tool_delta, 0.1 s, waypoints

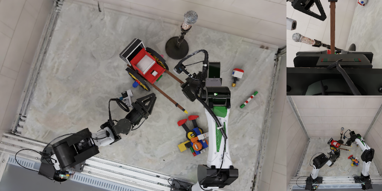R 171 945 175, -33 89 31, -70 0 -72, 30. L 43 1000 125, 69 2 73, 21 95 -22, 28. Camera 1139, 0 99 13, 100 0 0

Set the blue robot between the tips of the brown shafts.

R501500501500499500501 L501494503503500498501
